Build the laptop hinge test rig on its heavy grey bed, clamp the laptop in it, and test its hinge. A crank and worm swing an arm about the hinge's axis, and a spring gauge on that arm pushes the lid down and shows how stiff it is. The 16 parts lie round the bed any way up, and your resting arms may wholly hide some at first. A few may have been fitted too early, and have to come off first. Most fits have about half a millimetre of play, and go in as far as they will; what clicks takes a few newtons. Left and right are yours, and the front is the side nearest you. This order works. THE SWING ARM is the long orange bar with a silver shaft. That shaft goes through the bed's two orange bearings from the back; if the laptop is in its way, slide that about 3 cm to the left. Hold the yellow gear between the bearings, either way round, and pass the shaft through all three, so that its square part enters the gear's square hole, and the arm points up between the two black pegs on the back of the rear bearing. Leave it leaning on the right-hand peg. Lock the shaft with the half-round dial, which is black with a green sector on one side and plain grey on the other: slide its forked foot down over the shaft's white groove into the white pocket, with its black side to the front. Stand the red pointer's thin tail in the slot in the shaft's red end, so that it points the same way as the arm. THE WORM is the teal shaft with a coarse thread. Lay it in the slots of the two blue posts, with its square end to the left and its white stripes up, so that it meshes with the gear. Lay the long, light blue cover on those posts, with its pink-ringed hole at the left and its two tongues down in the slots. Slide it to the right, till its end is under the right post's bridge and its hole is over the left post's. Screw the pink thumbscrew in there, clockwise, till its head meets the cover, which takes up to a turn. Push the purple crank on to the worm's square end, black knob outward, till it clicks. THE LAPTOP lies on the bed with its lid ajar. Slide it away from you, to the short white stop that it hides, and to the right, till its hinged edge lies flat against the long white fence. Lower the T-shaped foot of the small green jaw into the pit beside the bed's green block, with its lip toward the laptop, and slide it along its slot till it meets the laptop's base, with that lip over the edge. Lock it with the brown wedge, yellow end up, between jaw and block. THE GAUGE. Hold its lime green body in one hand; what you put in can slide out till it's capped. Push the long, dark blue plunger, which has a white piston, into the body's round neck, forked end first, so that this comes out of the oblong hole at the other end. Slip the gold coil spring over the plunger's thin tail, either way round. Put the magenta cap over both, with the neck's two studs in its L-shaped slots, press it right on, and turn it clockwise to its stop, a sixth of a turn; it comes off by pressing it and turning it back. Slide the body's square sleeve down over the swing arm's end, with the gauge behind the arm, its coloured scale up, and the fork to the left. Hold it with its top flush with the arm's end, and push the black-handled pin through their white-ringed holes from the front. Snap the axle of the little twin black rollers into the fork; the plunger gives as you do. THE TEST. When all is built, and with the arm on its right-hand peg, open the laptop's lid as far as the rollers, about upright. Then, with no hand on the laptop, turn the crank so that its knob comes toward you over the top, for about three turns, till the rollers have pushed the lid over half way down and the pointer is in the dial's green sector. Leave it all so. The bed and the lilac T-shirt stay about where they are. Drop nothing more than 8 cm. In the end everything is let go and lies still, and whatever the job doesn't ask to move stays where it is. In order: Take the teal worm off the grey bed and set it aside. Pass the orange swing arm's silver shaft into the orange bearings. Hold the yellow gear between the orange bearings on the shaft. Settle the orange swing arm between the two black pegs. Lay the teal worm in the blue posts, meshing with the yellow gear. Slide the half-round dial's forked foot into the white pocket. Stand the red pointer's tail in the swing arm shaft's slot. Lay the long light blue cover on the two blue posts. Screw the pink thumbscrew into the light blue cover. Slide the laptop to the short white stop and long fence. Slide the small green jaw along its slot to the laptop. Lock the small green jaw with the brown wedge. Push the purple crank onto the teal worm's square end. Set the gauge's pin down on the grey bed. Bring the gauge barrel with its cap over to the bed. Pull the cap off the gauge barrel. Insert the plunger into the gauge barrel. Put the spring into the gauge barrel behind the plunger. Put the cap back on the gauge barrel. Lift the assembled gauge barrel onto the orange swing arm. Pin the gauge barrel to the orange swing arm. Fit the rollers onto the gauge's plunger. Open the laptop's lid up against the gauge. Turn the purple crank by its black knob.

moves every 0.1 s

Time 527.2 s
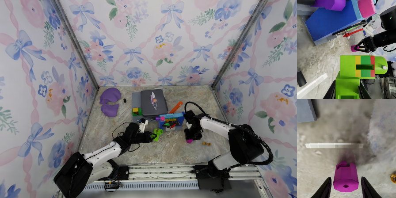C553 R576717331500600493600501502049 L514694328584545531553420471030

R501481499
R502476497
R512473496498498506500
R522473493498497513500
